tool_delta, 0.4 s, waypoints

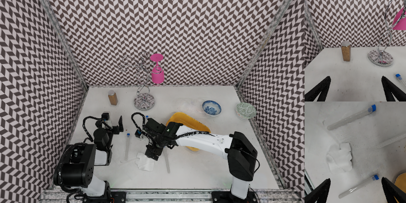R -8 778 327, -31 94 14, 37 -2 93, 94. L -231 749 490, 5 11 99, 100 0 -5, 94. Camera 878, -1 78 63, 100 1 0

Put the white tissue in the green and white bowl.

R522442538507478480500
